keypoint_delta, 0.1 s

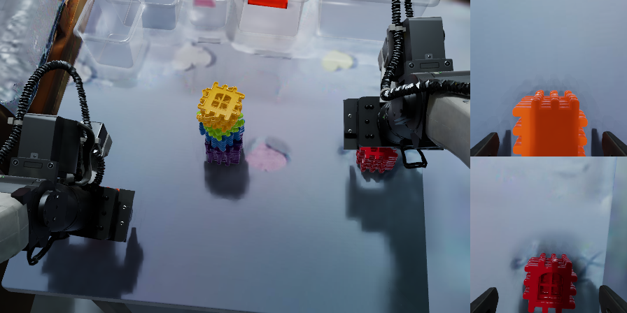R 197 657 409, 1 91 42, 100 0 -2, 85. L -213 694 305, 7 92 38, 98 0 -18, 86. Camera 733, -2 87 49, 100 2 0

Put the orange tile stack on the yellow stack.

R500500500495500500504500500 L500518505506498504498497508
